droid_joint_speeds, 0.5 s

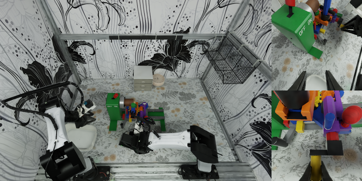R joints 76 108 73 -39 43 74, 206 47 92, 71 3 -70, -4 -100 -9, 15. L joints 29 77 72 -88 48 93, 236 298 228, 34 -63 -70, -88 -47 0, 33. Camera -125 60 884, 64 -1 -77, -1 -100 0

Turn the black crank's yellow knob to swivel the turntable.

[-0.02, -0.03, 0.07, -0.18, 0.09, 0.00, 1.00, 0.00, 0.00, 0.00, 0.00, 0.00, 0.00, 0.66]
